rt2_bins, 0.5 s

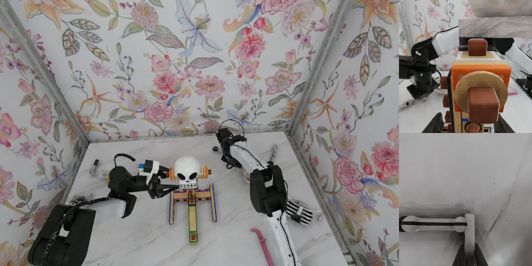R 536 -225 20, 29 -30 -91, -61 -79 7, 9. L 339 47 223, 0 -100 5, -100 0 0, 54. Camera -60 -28 866, 70 -3 -72, -6 -100 -2

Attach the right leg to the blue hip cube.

0 128 129 153 130 127 128 255 166 140 124 124 131 156 61
